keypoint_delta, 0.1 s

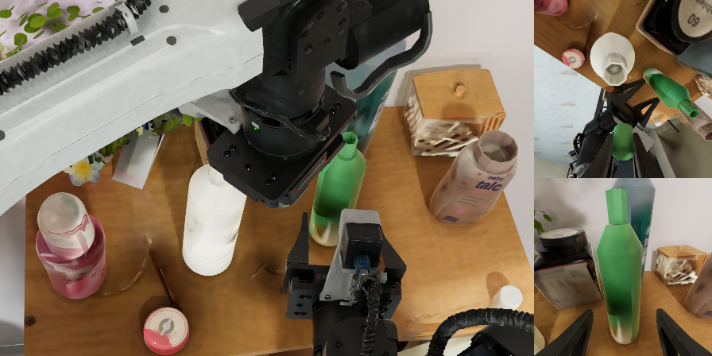R 128 690 362, 2 5 100, 100 0 -2, 65. L 59 552 325, 11 99 4, 62 -10 78, 20. Camera 759, 7 85 52, 100 -8 0

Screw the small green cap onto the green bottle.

R501505527500500499491499502 L500500500491501489509499511
